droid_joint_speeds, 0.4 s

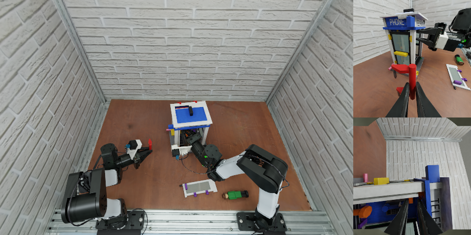R joints 49 110 40 78 14 -92, 352 32 200, 82 56 13, -10 -8 99, 17. L joints 12 82 14 44 69 22, 276 200 139, 51 -85 -13, -86 -51 0, 11. Camera -121 68 897, 62 0 -78, 1 -100 1

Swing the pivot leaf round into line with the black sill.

[0.01, 0.00, 0.00, 0.00, 0.01, 0.00, 0.81, 0.00, 0.00, 0.00, 0.00, 0.00, 0.00, 1.00]
